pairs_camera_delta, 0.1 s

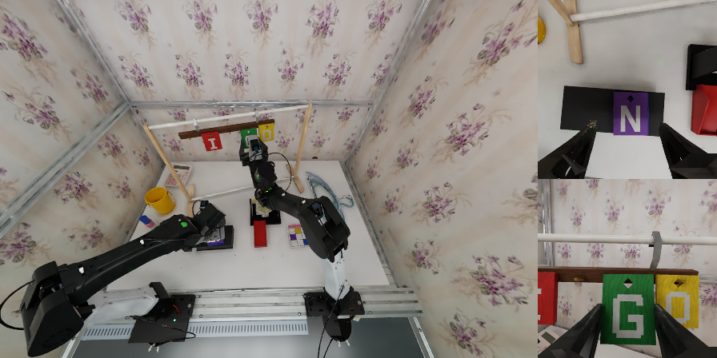R -74 -151 695, -25 -92 29, 96 -22 15, 63. L -235 209 703, -9 22 97, 99 -10 11, 82. Camera 791, 1 -64 -77

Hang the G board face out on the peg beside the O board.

R: position x=-2 y=-8 z=+5 rotation rx=+0.3 ry=-0.5 rz=+0.1 grip=-10 | L: position x=+0 y=+0 z=+0 grip=+1
